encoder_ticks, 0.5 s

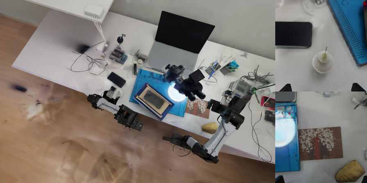R joints -13 78 98 -83 -6 -12, 281 -278 300, 47 0 -88, -1 -100 -1, 95. L joints 82 83 55 -69 45 99, 148 417 124, 68 -19 -71, -25 -97 1, 75. Camera -64 145 1220, 27 10 -96, 34 -94 0
1895,2931,3161,1105,1976,1917,95,2976,2990,2672,1260,2559,3170,75

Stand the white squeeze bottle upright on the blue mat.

1895,2931,3161,1105,1976,1917,95,2919,2984,2588,1430,2559,3067,75
